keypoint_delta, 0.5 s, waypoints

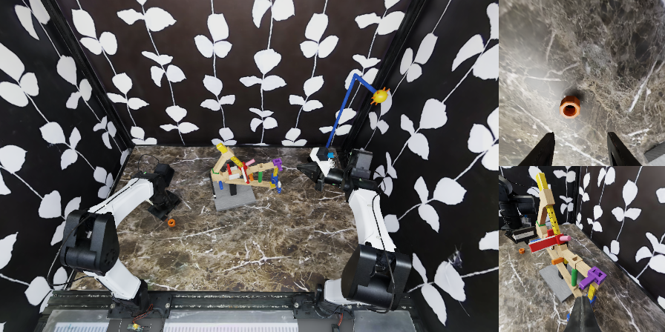R 182 595 484, -86 19 48, 46 -12 88, 0. L -309 819 426, -2 100 6, 51 -5 86, 51. Camera 892, 1 77 64, 100 -1 0

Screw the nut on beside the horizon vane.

R500500500500499500500499500 L498504496494504486499498493
